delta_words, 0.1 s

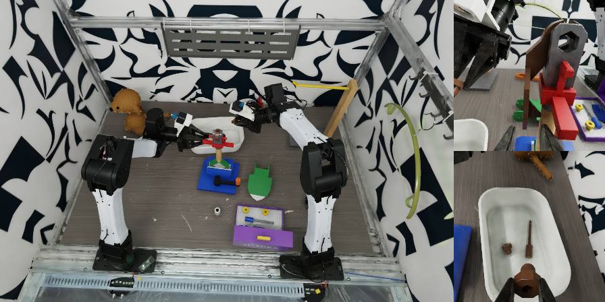R 43 740 645, -75 59 31, 16 -29 94, 21. L -76 733 557, 99 1 -14, -14 -2 -99, 24. Camera 925, 0 82 57, 100 0 0

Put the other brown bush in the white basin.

R left 11 down 49 away 37 tipaway 1 cw 1 tipright 20 close 21 L left 4 down 9 away 4 ccw 1 close 1
